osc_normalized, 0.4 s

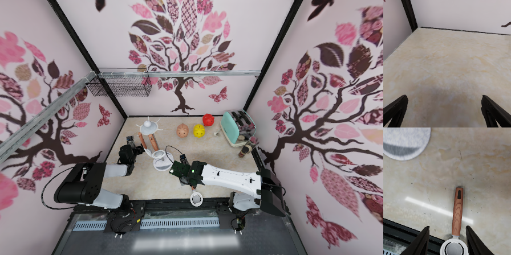R 143 -40 118, 29 15 -95, 36 -93 -4, 48. L 387 335 84, 91 17 -37, 18 -98 -2, 95. Camera -58 -59 799, 64 -2 -77, -2 -100 0

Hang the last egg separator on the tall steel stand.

[0.005, -0.023, -0.077, -0.080, 0.084, -0.060, -0.02, 0.000, 0.000, 0.000, 0.000, 0.000, 0.000, -1.00]
